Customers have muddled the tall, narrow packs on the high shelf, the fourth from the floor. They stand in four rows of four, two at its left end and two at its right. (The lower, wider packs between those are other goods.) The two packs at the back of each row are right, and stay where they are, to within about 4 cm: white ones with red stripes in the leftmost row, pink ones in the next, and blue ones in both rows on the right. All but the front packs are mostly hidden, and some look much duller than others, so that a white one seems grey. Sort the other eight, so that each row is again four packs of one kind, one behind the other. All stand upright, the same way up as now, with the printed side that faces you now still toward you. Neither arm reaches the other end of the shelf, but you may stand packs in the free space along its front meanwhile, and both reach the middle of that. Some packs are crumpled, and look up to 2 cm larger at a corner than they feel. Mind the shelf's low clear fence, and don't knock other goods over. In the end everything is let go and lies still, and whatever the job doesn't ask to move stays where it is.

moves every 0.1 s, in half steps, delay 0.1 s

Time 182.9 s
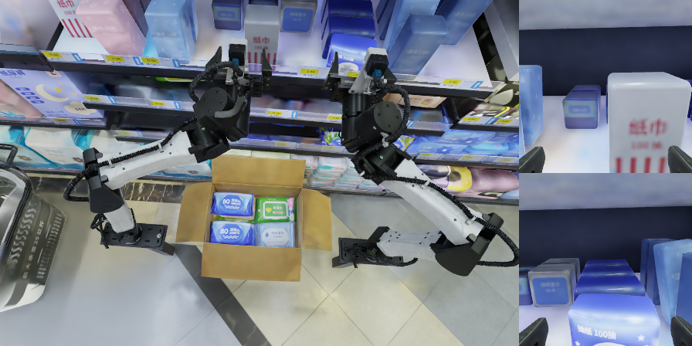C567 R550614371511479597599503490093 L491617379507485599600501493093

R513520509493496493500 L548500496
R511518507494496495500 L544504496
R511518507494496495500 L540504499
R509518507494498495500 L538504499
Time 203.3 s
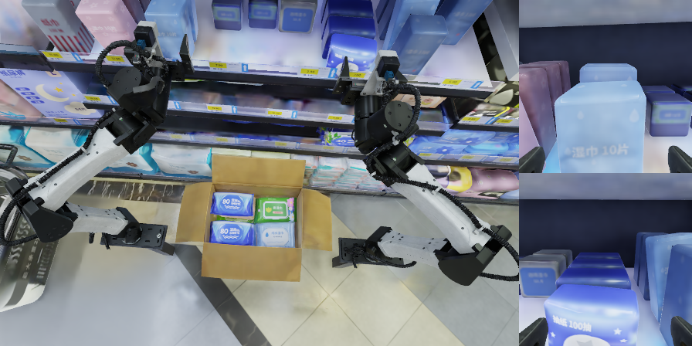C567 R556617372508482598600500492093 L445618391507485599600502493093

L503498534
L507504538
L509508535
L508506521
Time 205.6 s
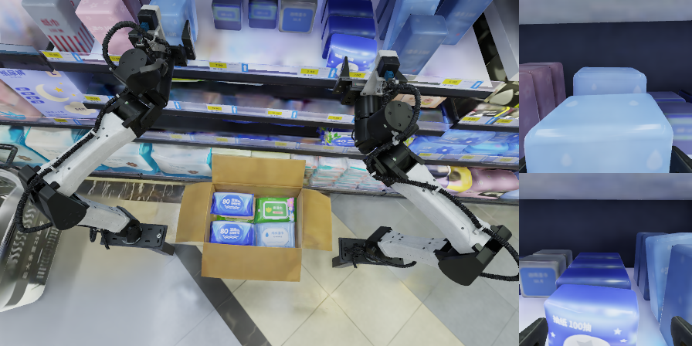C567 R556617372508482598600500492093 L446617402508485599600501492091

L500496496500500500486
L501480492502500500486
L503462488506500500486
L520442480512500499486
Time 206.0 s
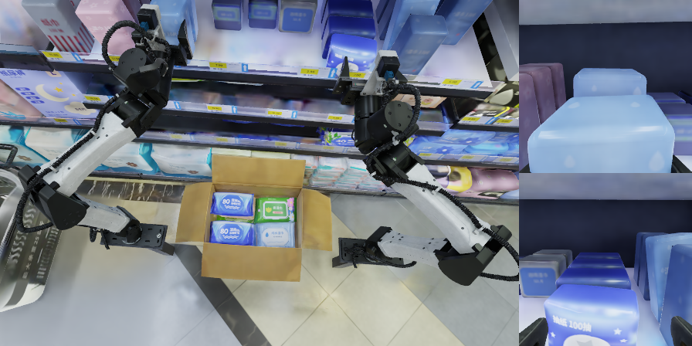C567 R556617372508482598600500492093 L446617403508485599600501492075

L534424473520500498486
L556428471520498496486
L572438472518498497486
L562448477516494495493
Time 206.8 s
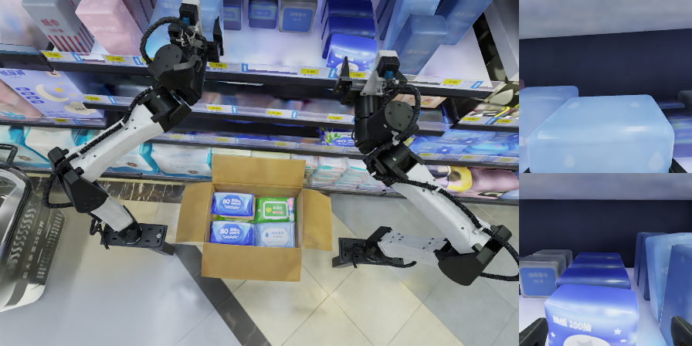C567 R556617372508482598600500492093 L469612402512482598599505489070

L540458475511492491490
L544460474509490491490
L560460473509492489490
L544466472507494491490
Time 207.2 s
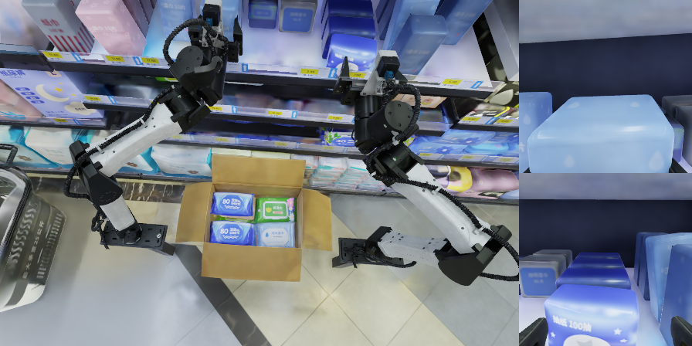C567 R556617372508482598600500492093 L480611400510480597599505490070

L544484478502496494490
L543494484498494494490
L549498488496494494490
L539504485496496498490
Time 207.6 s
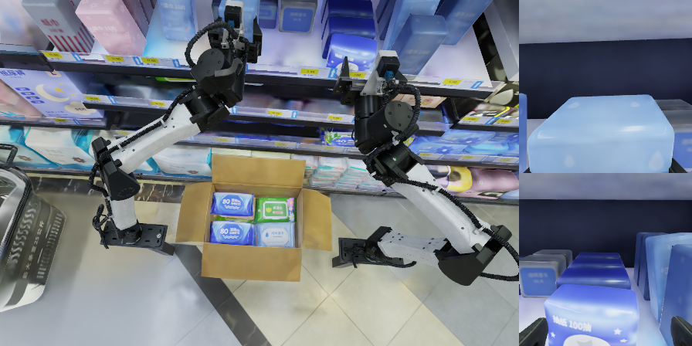C567 R556617372508482598600500492093 L490610399509479597600502491070

L537516485492496503490
L529516488492496503490
L527508490494496498490
L525508488494498498490
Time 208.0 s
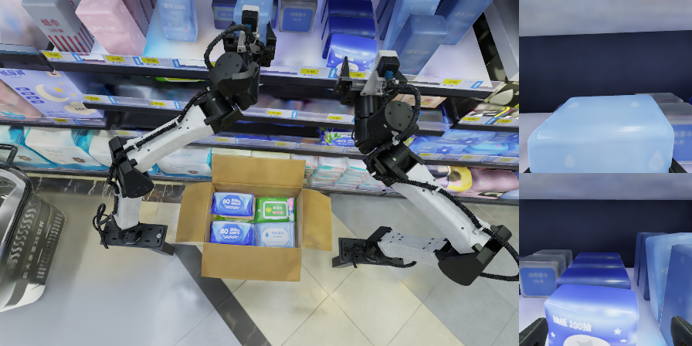C567 R556617372508482598600500492093 L497614399508482598600503492070

L523506486
L515504485
L511502485
L509502485
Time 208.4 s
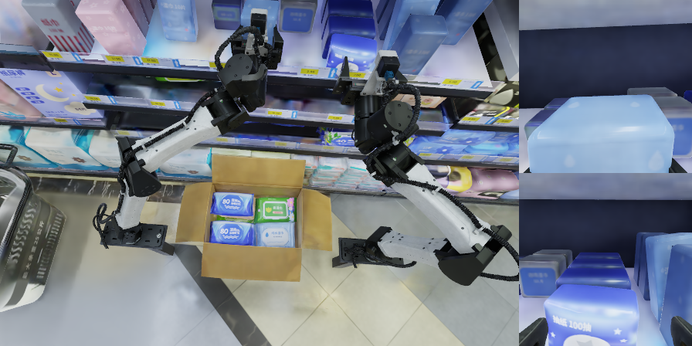C567 R556617372508482598600500492093 L500616399508484598600503492070

L511502485
L513504485
L515504485
L513504485
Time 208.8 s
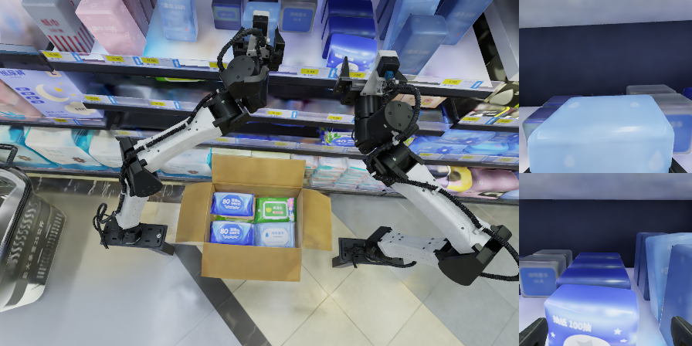C567 R556617372508482598600500492093 L501617399508484598600503492070

L513504485
L511504487
L509504487
L509504487
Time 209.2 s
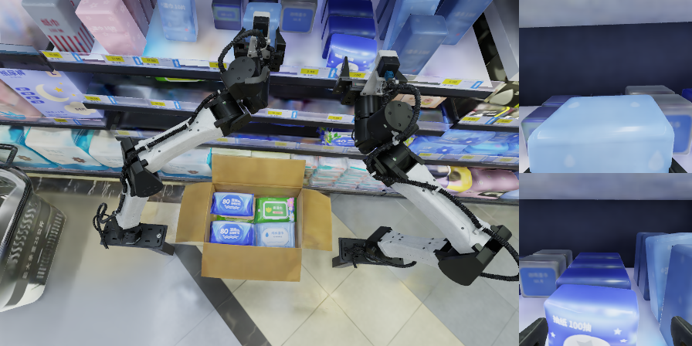C567 R556617372508482598600500492093 L501617399508484598600502492070

L509504487
L509504489
L505502494
hold
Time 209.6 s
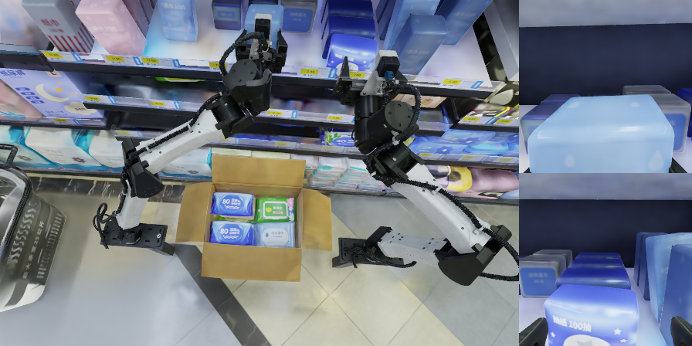C567 R556617372508482598600500492093 L502617398508484598600501492070

hold
hold
L496502500498498502525
L494502498498500502525
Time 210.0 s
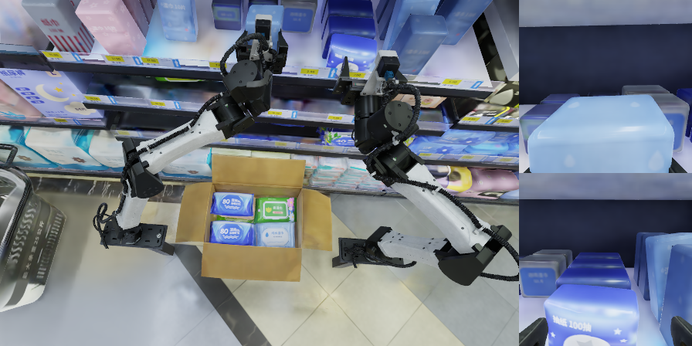C567 R556617372508482598600500492093 L503617397508484598600501492070

L496502498498500502517
L496504498
L496504498
L496504498
L496504498
L496504498
L491502489
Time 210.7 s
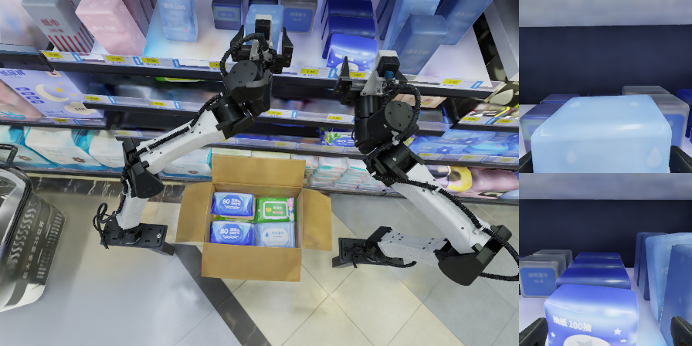C567 R556617372508482598600500492093 L503618397508484598600501492093

L484496479
L479486464
L472466452502498494500
R486500499 L469452440505498492500
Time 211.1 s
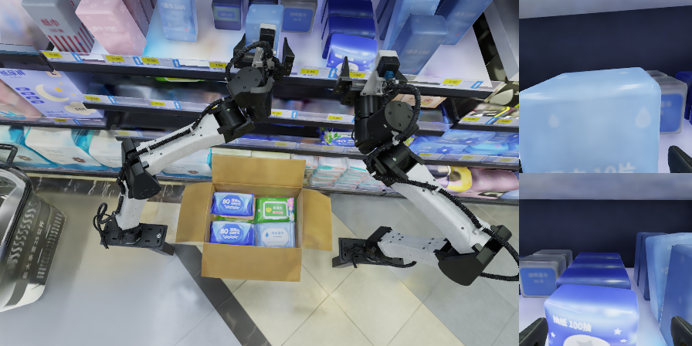C567 R556617372508482598600500492093 L504623395509487599599506492093

R472500500 L467450437505498490500
R450500504 L467458435505496492500
R434494503 L469462434503496494500
R424488502 L442468453503496494500
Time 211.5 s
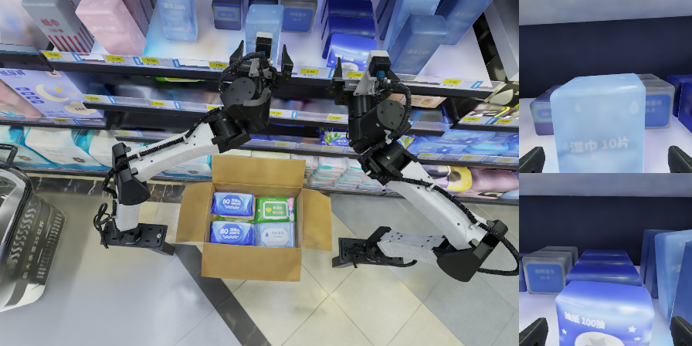C567 R551619373506483598600499494093 L503620386510486599599504491093

R424484500504506502500 L415472469504496496500
R450482496504508504500 L417470487503496494500
R455484496504508504500 L407462496505496490500
R457484495504508504500 L402466506505496490500
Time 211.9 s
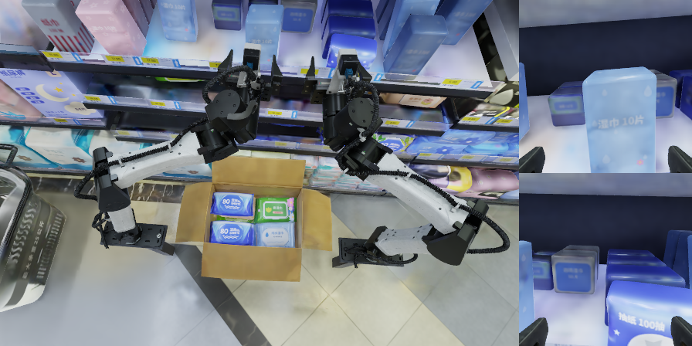C567 R538619374505483598600498495093 L495619380510486599599505490093

R446482496504508504500 L397482510502498494500
R434490499502506502500 L399478520503500494500
R432494500500506502500 L406476526503504494500
R436494499 L420484529504506498500
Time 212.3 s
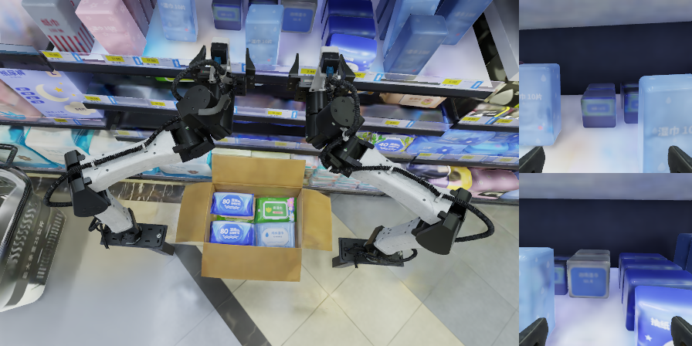C567 R528618375506482598600499494093 L479617382505485599600502495093

R438492499 L431496538502508500500
R438494499 L437502545500510502500
R436498499 L440504551498510504500
R432500498 L438502551498510504500
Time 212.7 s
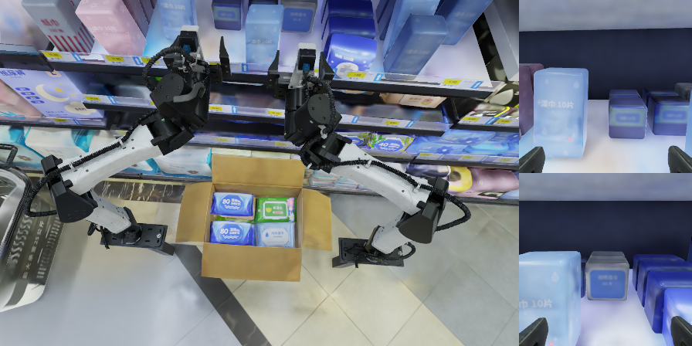C567 R517617376507481598600500493093 L465616389503484599600500497093

R434502499 L441500545498512502500
R440502499 L447500540500512502500
R454504498 L462500529500512500500
R461504495 L472500522498512500500
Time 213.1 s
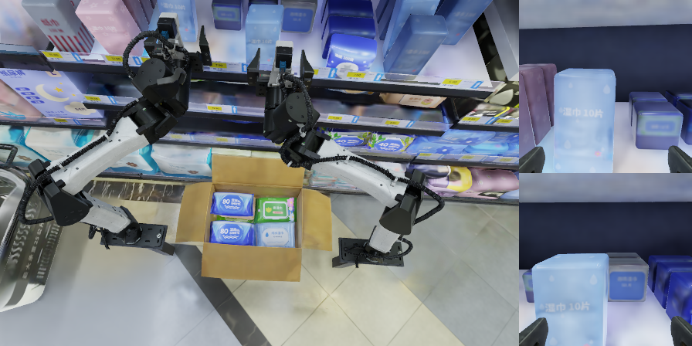C567 R508616376507481598600501493093 L455617396503484599600501497093

R465506495 L477498518498512500500
R465506495 L475496516500510500500
R468508497 L475494512500508500500
R470510496 L481492508500508500500
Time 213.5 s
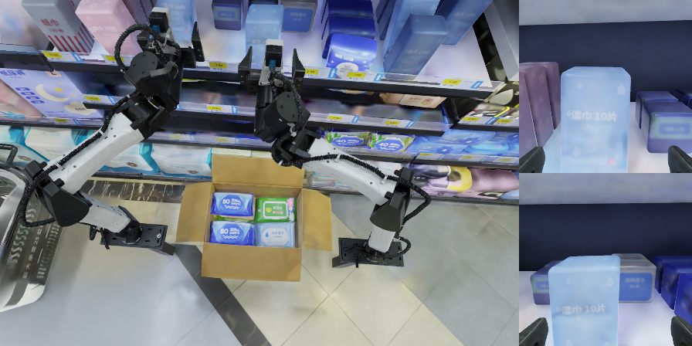C567 R503616377508481598600501492093 L450618401505485599600501495093

R472510496498502494500 L482492505500506500500
R472512496498502494500 L482492503500506500500
R471512494498502494500 L480492504
R471512494 L478490504
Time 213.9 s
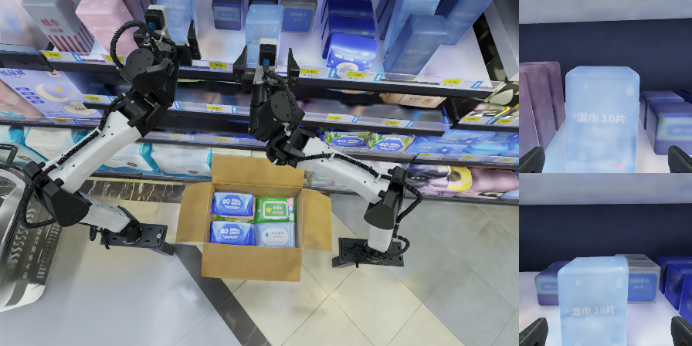C567 R500615377509480598600501491093 L448618403506486599600502494093

R477512494 L482490501
R482510495 L488490497
R486510495 L492490495
R486510495 L494492495
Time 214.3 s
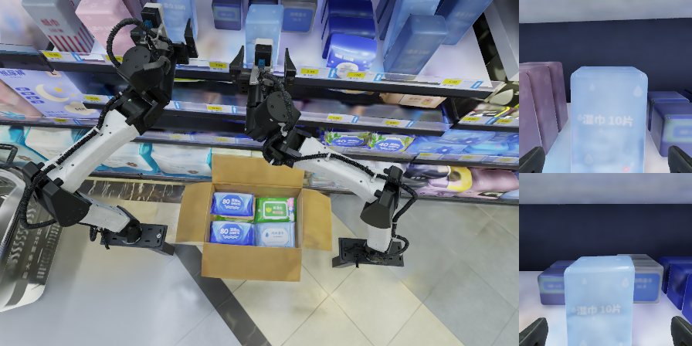C567 R499615377509480598600501491093 L446618404506486599600502494093

R486514495 L492490495
R486514495 L492490495
R486512495 L492490495
R492508497 L494494497
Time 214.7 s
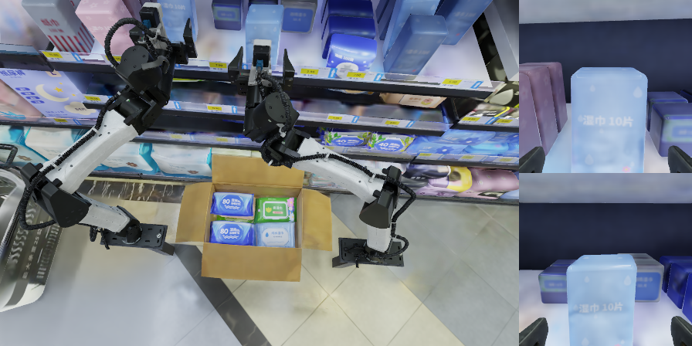C567 R498616377509481598600500491093 L446617404507486599600501493093

hold
hold
L502504502
L502504502
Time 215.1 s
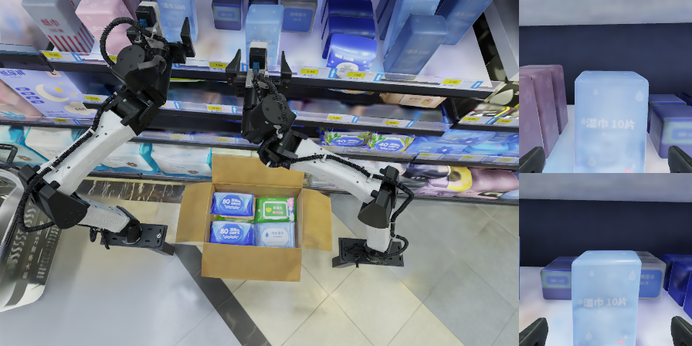C567 R497617376509481598600498491093 L445616403508485599600501492093

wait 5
R501500518 L505506518
R501504536 L511508535
R500504554 L512508551
R497512566 L515504565
R493518557498496494500 L512494549
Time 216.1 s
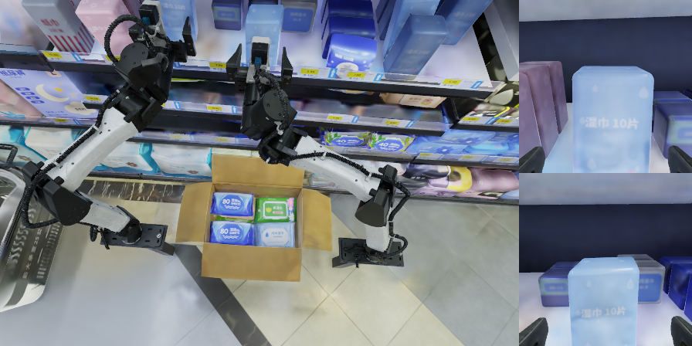C567 R497615378510480598599501490093 L445618406507486599600502493093

R487520535498494494500 L508486525506502496500
R483518517498492494500 L507482509506504496500
R483514511498492494500 L508482505506502496500
R483514511498492494500 L506482505506502496500
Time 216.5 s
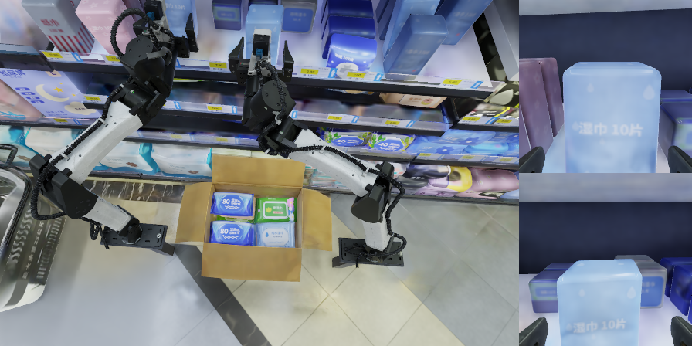C567 R498616383512481597599501488093 L446620411508488599600502493093

R485514511498492496500 L504482506506502496500
R489512511498494496500 L505484518
R493510509 L506492528
R499506518 L505496542
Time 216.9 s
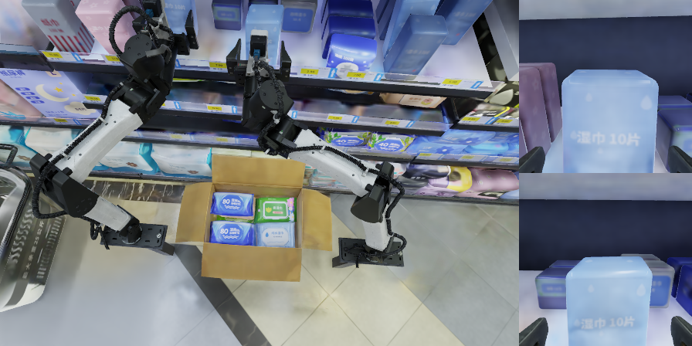C567 R496617384508481598600499492093 L447618412508486599600501492093

R502502528 L506500548
R507498536 L506498546
R507498536 L503500540
R504500530 L503502534
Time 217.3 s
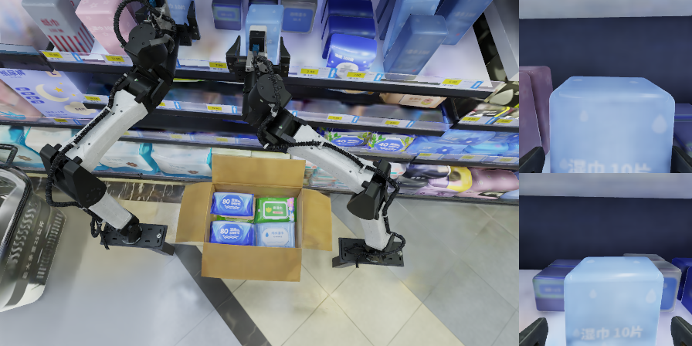C567 R496618388508482598600499492093 L447617419508485599600500492093

R501500518 L504504522
R501500514 L503506514
R503498514 L504508506
R505496518 L502506506
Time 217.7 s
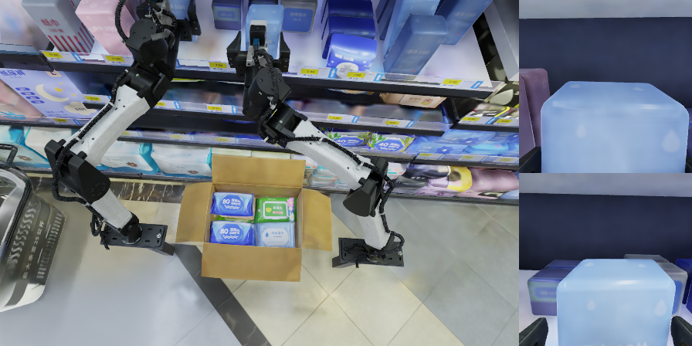C567 R496618392507482598600498492093 L447617422508484598600500492093

R508496519 L502506506
R505498518 L502506506
R505498514 L502508506
R503500508 L500508504
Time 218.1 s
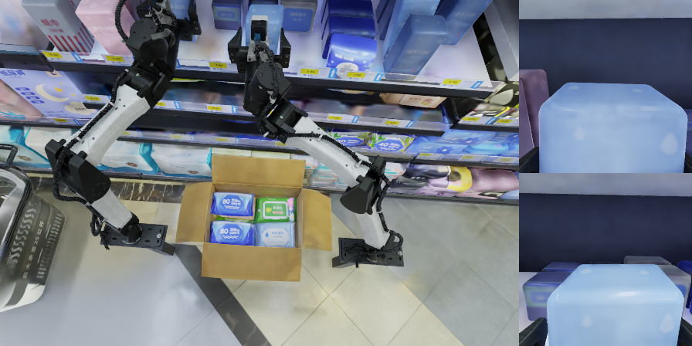C567 R497618395507482598600498492093 L447617423508484598600500491093

R504498504 L500506502
R504498500
R504496500
R506496500
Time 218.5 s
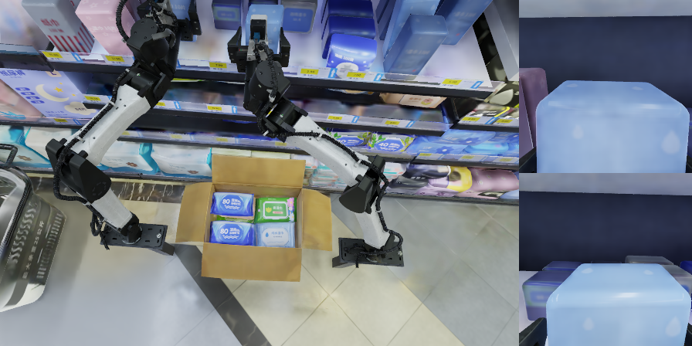C567 R497618396507482598600498493093 L447617423508485598600500492093

R506496500
R506496500
R504496500
R506496500
R506496500
R504496500
R504496500
R504496500
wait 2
